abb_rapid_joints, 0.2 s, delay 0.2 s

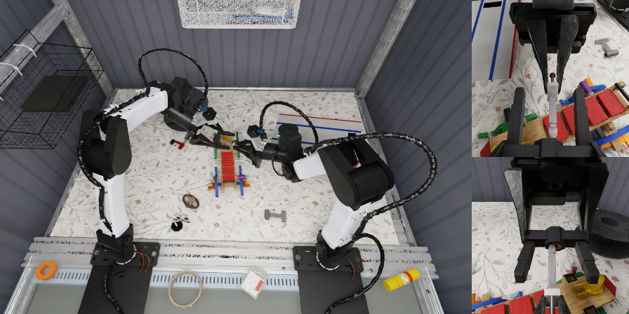R joints 24 99 35 50 -47 -16, 320 -28 134, 30 94 -17, 95 -29 10, 10. L joints -19 116 96 -62 56 88, 342 41 153, -19 -81 -56, -95 30 -10, 64. Camera -189 -47 818, 56 3 -83, 3 -100 -1
T_ROB_R: MoveAbsJ [24.1,98.7,34.9,49.7,-47.5,-16.2], vmax, fine, tool0;
T_ROB_R: g_MoveTo 10.1;
T_ROB_L: MoveAbsJ [-18.9,116.3,95.9,-62.2,56.0,87.5], vmax, fine, tool0;
T_ROB_L: g_MoveTo 63.7;

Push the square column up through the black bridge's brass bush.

T_ROB_R: g_MoveTo 0.0;
T_ROB_L: MoveAbsJ [-19.1,115.3,95.1,-62.5,56.1,87.2], vmax, fine, tool0;
T_ROB_L: g_MoveTo 23.2;
